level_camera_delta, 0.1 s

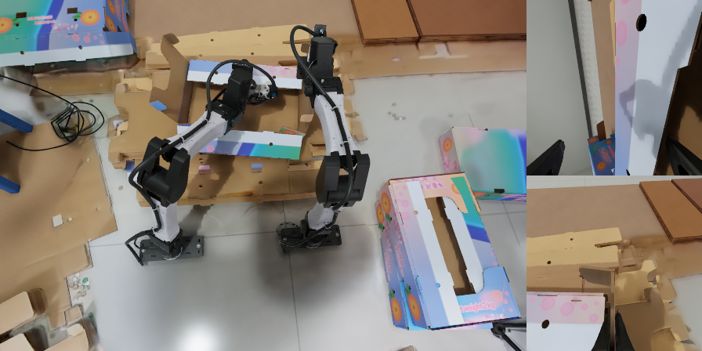R 172 729 670, 5 52 85, 100 -2 -5, 3. L -38 793 659, 11 38 92, -3 93 -38, 91. Camera 1017, 3 93 36, 100 -3 0

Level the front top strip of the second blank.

R498503499499500502497 L502510513499500501501
